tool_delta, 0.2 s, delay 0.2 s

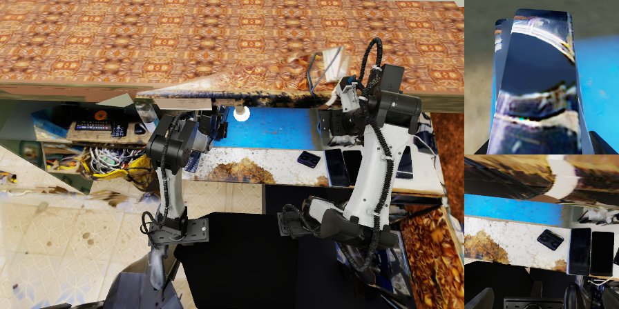R 289 561 389, -4 88 48, 100 1 8, 94. L -80 863 615, 15 60 79, 98 1 -19, 74. Camera 875, -1 88 47, 100 1 0

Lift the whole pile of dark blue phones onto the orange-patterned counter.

R500500500 L509499489500500500459
